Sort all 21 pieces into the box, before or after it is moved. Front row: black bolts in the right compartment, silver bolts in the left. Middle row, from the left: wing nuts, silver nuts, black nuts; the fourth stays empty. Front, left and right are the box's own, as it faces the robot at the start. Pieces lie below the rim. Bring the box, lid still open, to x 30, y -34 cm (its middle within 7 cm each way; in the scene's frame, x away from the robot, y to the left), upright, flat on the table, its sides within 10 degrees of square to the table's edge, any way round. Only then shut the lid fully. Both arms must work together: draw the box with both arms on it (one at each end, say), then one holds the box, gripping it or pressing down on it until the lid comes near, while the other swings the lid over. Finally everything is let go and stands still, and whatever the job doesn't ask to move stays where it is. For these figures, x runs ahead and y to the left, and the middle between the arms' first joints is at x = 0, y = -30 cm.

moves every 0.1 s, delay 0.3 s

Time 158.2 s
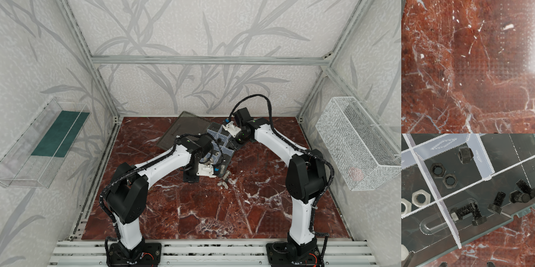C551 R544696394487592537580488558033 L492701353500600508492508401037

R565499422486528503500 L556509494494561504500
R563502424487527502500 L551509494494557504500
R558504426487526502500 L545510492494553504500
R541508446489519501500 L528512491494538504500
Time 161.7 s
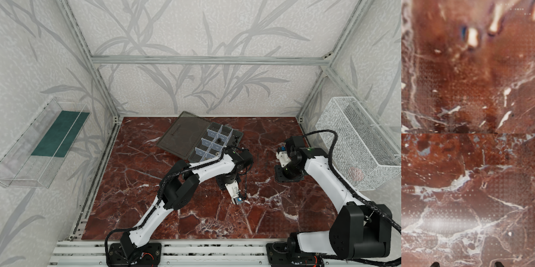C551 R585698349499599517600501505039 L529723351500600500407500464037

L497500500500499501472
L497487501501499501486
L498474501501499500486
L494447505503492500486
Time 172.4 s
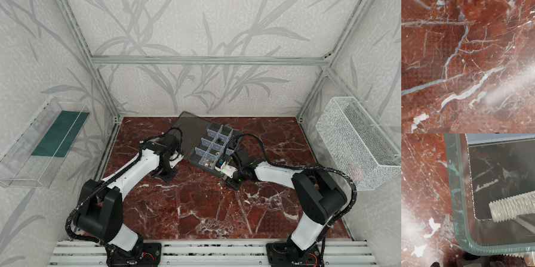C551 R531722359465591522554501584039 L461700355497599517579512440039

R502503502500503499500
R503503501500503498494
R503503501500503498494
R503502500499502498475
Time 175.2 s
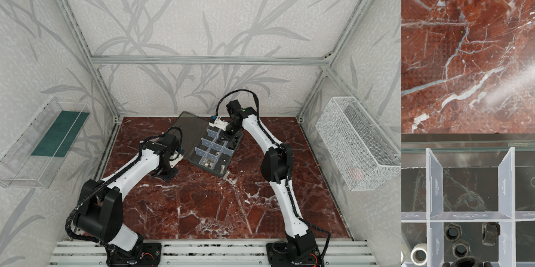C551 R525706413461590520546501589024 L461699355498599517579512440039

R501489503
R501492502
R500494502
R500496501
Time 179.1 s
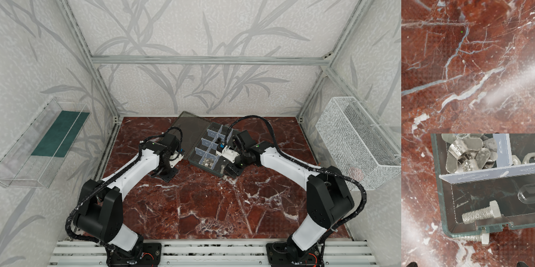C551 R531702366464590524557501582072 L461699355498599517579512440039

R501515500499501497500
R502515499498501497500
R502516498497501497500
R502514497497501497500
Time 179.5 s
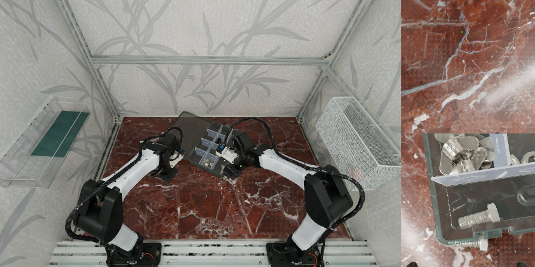C551 R530704367464589526558500581072 L461699355498599517579512440039

R501510498498501498500
R501504499
hold
hold
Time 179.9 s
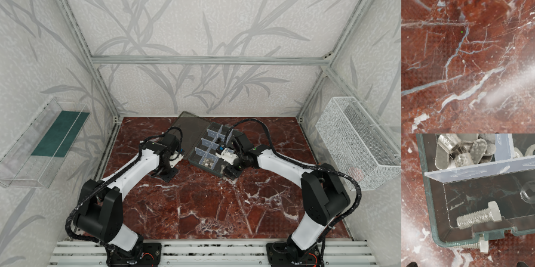C551 R531708367466591525559500581072 L461699355498599517579512440039

hold
R500507500
R499514501
R499524501
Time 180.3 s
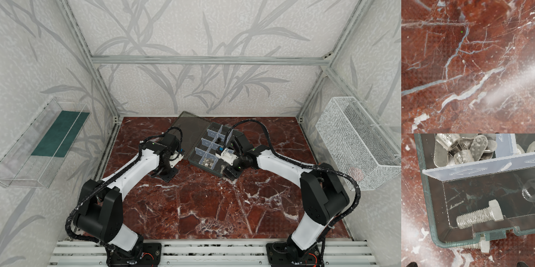C551 R531708367467591525559500581072 L461699355498599517579512440039

R499529501
R499526502
R498520503
R497514505503500502500
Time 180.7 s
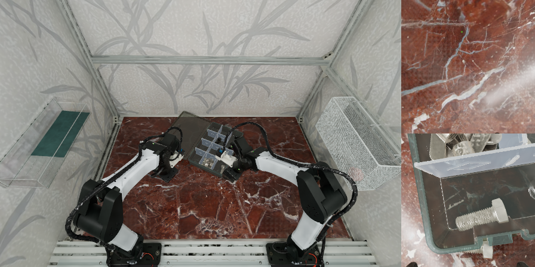C551 R531713366467591524559500580072 L461699355498599517579512440039

R497511505503500502500
R498510504
R498509504
R499506503
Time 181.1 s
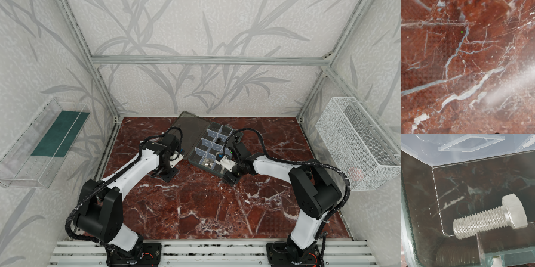C551 R531721366467592524559501580072 L461699355498599517579512440039

R499504502
R500503500
R501503499
R501503499499500499487
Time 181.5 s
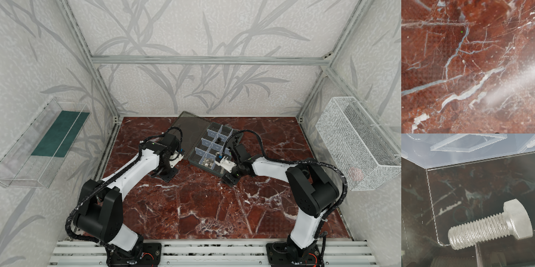C551 R531723367466591525559500580072 L461699355498599517579512440039

R501502499499500499487
R502501498498500499472
R503500498498500499479
R505495496499500499488
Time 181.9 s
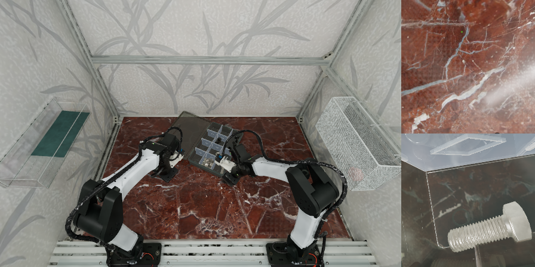C551 R531723367466590526559500580063 L461699355498599517579512440039

R507490494500500499489
R508490494500500500489
R509489493501500500490
R507479496
R505469498501500500490
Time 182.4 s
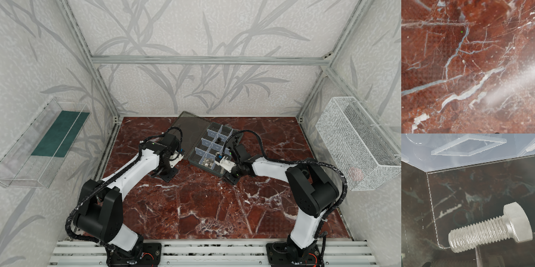C551 R531723366466590526559500580050 L461699355498599517579512440039

R504444499501499500490
R503420502502499500490
R501418519500496495490
R503431530495493489490
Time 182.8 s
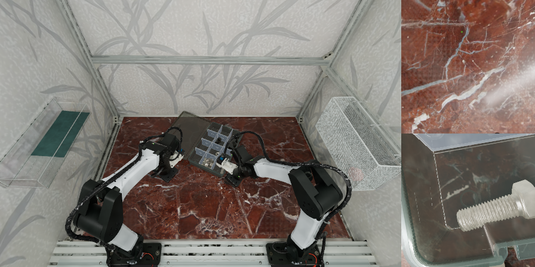C551 R533722363468592522559501580050 L461699355498599517579512440039

R505463544488488481490
R511494550482486474490
R515514536483488477490
R517515518486490482490
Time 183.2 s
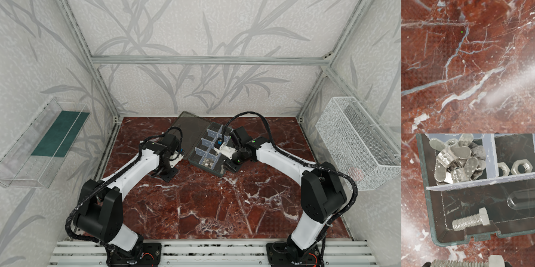C551 R529699373469592524556497582050 L461699355498599517579512440039

R518502495490493489490
R513489492495495494490
R510485493498497498490
R507485496
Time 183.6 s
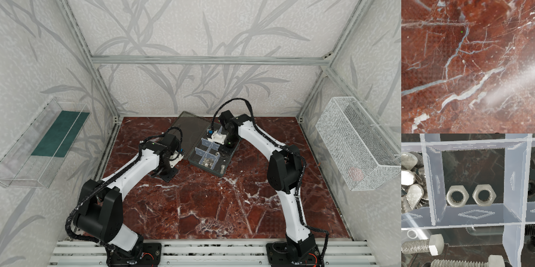C551 R529706389487599509549499587050 L461699355498599517579512440039

R506484499
R505484499
R504485500
R503489501
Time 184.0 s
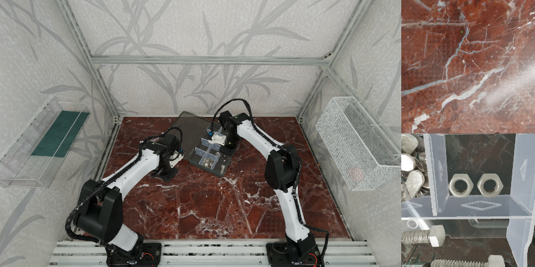C551 R530706387490599505546501589050 L461699355498599517579512440039

R502490501
R500491501
R499493500
R499493500
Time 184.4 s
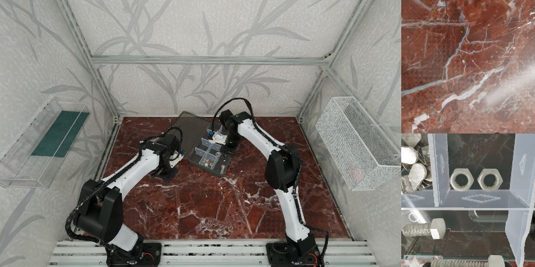C551 R531705387490599504545501589050 L461699355498599517579512440039

R499494501
R499497500
hold
hold
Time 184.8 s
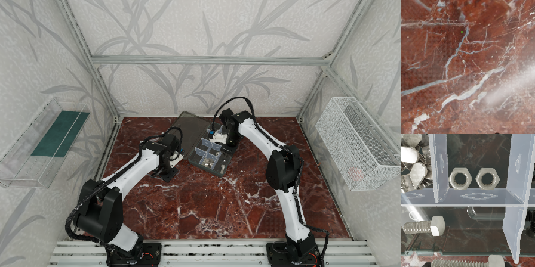C551 R532703387490599505545500589050 L461699355498599517579512440039

hold
R496512501498500500490
R493522503496499501490
R490531505495499502490
R488541506494499502490
R490548503493499500490
R492549501493499499490
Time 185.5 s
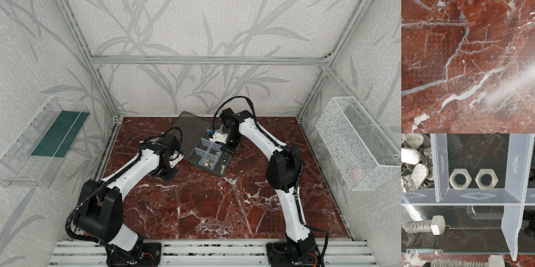C551 R531702388489599506545500589050 L461699355498599517579512440039

R494541500495500499490
R495535499496500499490
R497532497495500499490 L502499501500497499500
R499530496494500499490 L504498503501495499500
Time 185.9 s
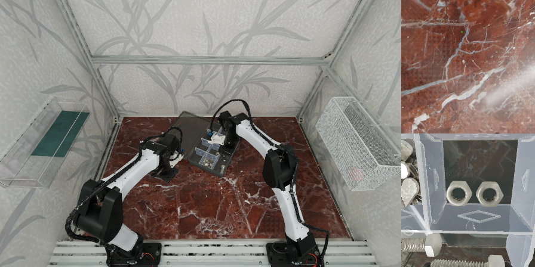C551 R529709389488599503545503589050 L461699355498599517579512440039

R500529494494500498514 L515496507501485497500
R500529494494500498505 L525493512502475495500
R501515493494500498500 L535497512501463494500
R503502492495500498500 L539503506498455495500
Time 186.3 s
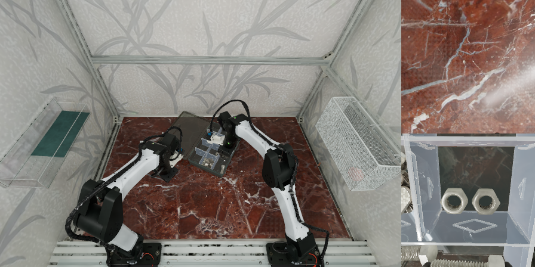C551 R529710390487599504545502589051 L462699356498598518581512442039

R508477489496500499500 L539507504496448495500
R511454489 L539507506497444495500
R513450500501499503500 L539506508498441494500
R515452509505498506500 L539506508499440494500
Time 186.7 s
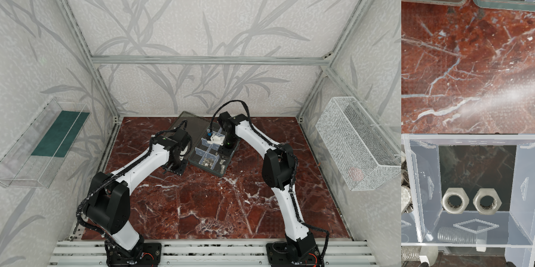C551 R529710390487599503545503589055 L474696361500598520595506469039

R527474533510498512485 L538507507499440495500
R534490555515497518485 L537508506499441496500
R537498575521497522492 L535508505499442497500
R535502586525496524500 L534509503499443497500
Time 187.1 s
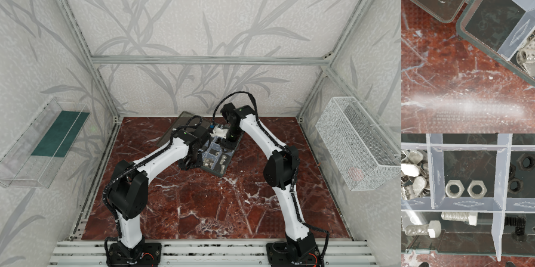C551 R531697392483598507544501590052 L490696366499598520598497521039

R526504583526494524500 L528509502499449498500
R519512578524493523500 L522510500499455499500
R508523555515493517500 L510514496498467502500
R499527534509494512500 L501518494497478504500
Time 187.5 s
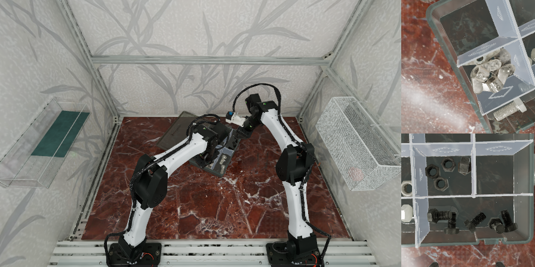C551 R548694413466591525548494587041 L506696371499598521573486567039

R492517516505494507500 L494517492496488506500
R489509509504495505500 L493514493497493506500
R491509506502497504500 L493511494497496506500
R493510505501498503500 L494510494497498506500
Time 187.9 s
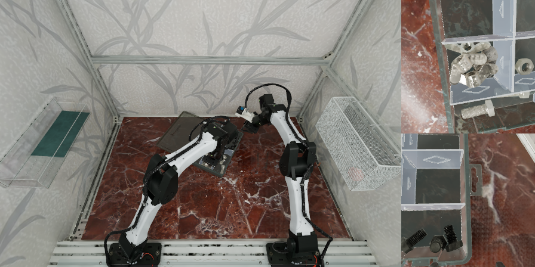C551 R556700428453581536548489587041 L512697372497598522549483586039

R494511504501498502500 L494511494497499507500
R494512503 L494511494497500507500
R495513502 L495511493497500506500
R496513500 L496507494498500504500
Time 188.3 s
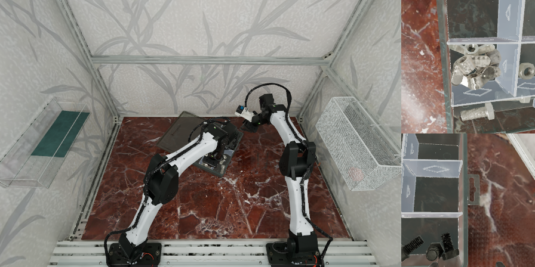C551 R555699429450578538546487588041 L512698372496598521545483588039

R497511499 L497502497
R498505499 L497501499
L498501499
R498498499
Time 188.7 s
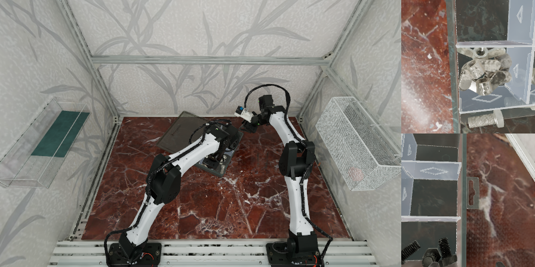C551 R554702430449578537546488588041 L511700371491598519545487588039

R498498499
R499498499
R500498500
R501497500
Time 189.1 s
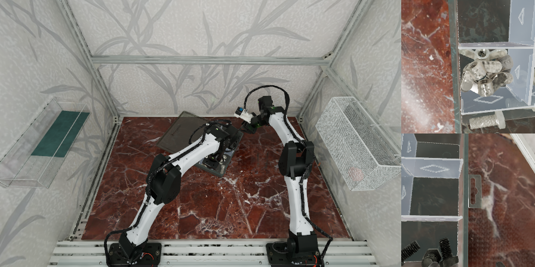C551 R554703430449578537546488588041 L511700371491598519545487588039

R501497500
R501497500
R501498500
R501498500
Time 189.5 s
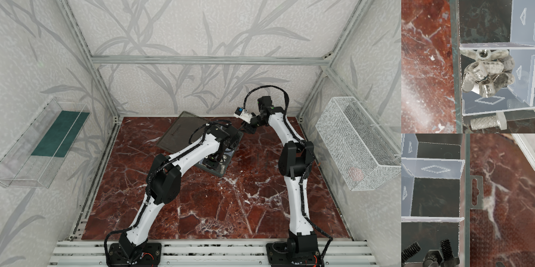C551 R553703430449578537545488588041 L510700371490598519545488588039

R500498500 L496499502499501499500
R500497500 L492499504498501499500
R499499500 L476495513494502499500
R498500501 L461490522491503497500
R496507502 L451490528489503497500
R493513504 L452491528488504496500
R491519505 L472504517491505497500
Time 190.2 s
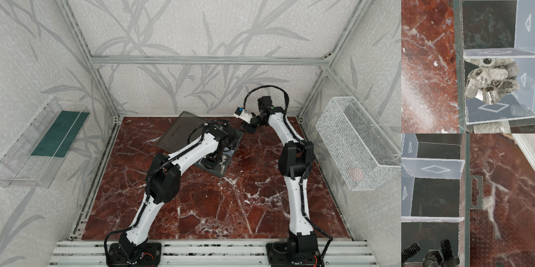C551 R553703430449578537545488588041 L507701372489598516545491589039

R490526506 L488519506492506498500
R492530505 L501529497494506498500
R494531505 L505534498496505497500
R496526505 L506532502499504497500
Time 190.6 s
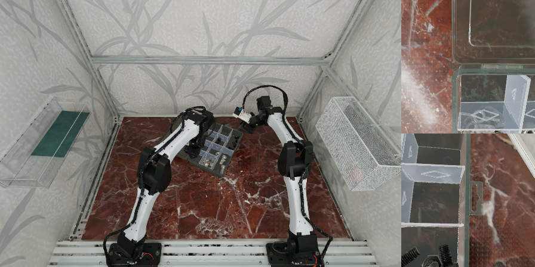C551 R551703431448577538544486589041 L490699383491599509542496591039

R497522506 L507527505501503496500
R497519505 L507520506502503496500
R498518505 L506516506501502496500
R498515504 L506511506501502496500
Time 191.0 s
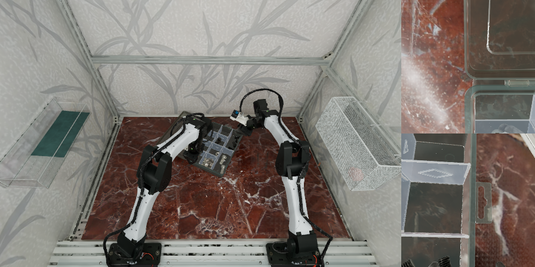C551 R549709431448577537543487589041 L489709381490599503545502589039

R499515504 L506509505501502497500
R500513503498502500494 L505508502500502498494
R500512502498502500494 L505506501499502498494
R500511502498502500488 L504505501499502498488
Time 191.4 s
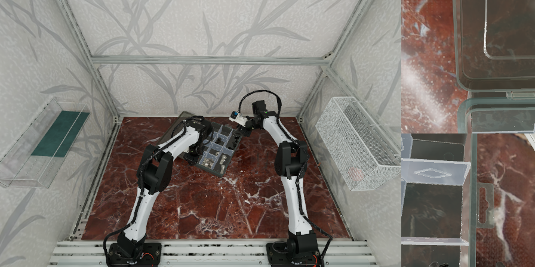C551 R548711432448577537543487589041 L490713382491599505546500589039

R500507503499502500488 L504504501499502498488
R500506503499502500488 L504505501499501498488
R500505503500501500488 L503505501499501498488
R500502503500501499488 L503504500499501498489
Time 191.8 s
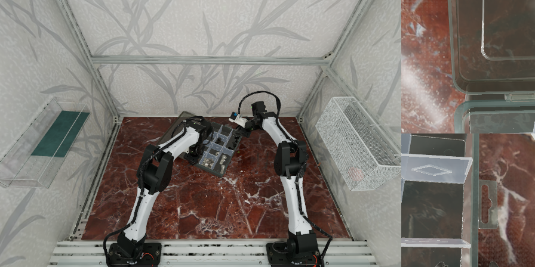C551 R548713432448577536543488589028 L490714382491599505546500589027

R500498503501501499490 L503503500499501499491
R501497503501501499493 L502501500499501499493
R501500500501500499495 L501501500500500500495
hold
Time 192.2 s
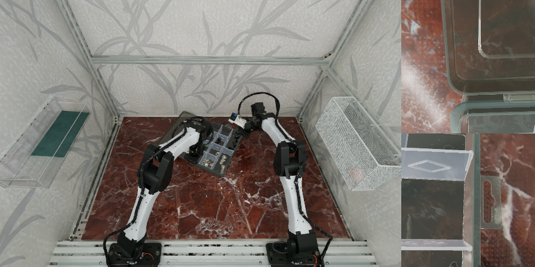C551 R548715432448578535544489589010 L491715382493600505547499588009

hold
hold
R501500500501499499504 L501500502501500500504
hold
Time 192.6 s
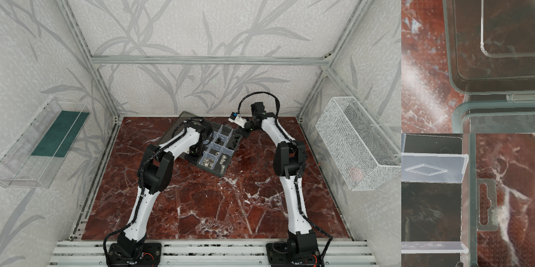C551 R548715432448578536546490588004 L490715382492600504547500588003

R501499500 L500498501
R501497499 L500497501
R502496497501500499500 L499496500500501500500
R503494495 L498494499
R505494489500503499500 L497494498501504500500
R507495483499505499500 L496494496501506500500
R509495474497508500500 L494494493500509500500
R509495468496509501500 L491495491500511500500
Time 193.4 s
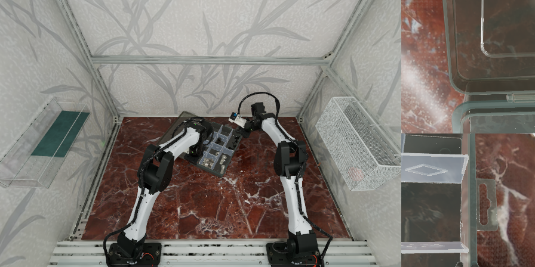C551 R548715432448577537546489588005 L490715382492600504547500588003

R509495461495512502500 L489494490500513500500
R508495457495513502500 L487495489500515500500
R507495454495514503500 L486494490500516500500
R506494454495515504500 L485494491500517501500
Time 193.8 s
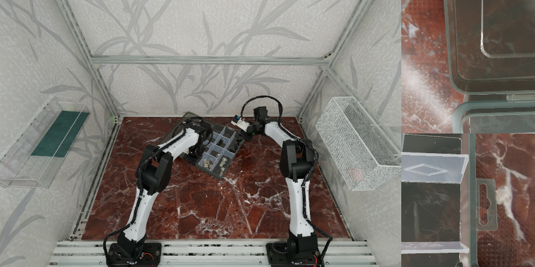C551 R552715426452577542554488584005 L490715381493600505555499584003

R504494454495515504500 L485494493500517501500
R503494454495516504500 L485494494500517501500
R501494453496516505500 L485494495501517501500
R500494452496516505500 L485494495501518501500
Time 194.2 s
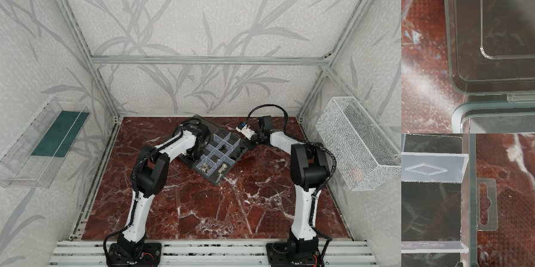C551 R557715413459578547566490574004 L488715378495600506568499574003

R499494452496516505500 L486494496501518501500
R498494453497516506500 L487494497501518501500
R497493453497517506500 L489494497501518501500
R497493452497517506500 L490494497501518502500
